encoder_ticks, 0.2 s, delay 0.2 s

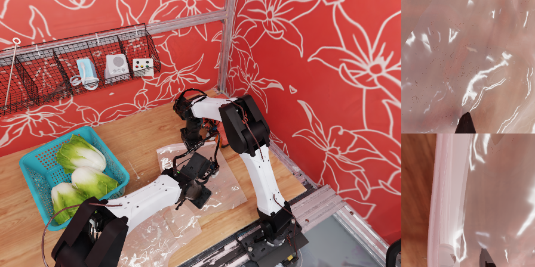R joints 8 128 97 -58 -5 101, 421 -227 19, 2 9 -100, -100 5 -1, 25. L joints -64 130 97 -33 3 6, 222 -170 18, 14 -38 -91, -94 -34 0, 0. Camera -88 2 742, 59 -32 -75, -47 -88 1
2145,3503,3154,1386,1993,3199,25,1317,3527,3151,1673,2079,2116,0

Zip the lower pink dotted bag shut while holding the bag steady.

2122,3480,3145,1418,1923,3161,25,1319,3537,3146,1655,2077,2112,0
